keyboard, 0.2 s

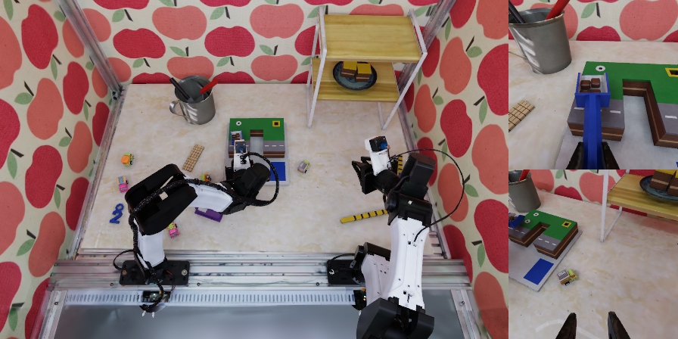R 285 753 437, -37 47 80, 91 0 41, 27. L -61 873 531, -13 33 94, 99 4 13, 16. Camera 968, -1 87 48, 100 1 0

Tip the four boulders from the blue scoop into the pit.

L> d11 f4 s2 k1 e2 x16
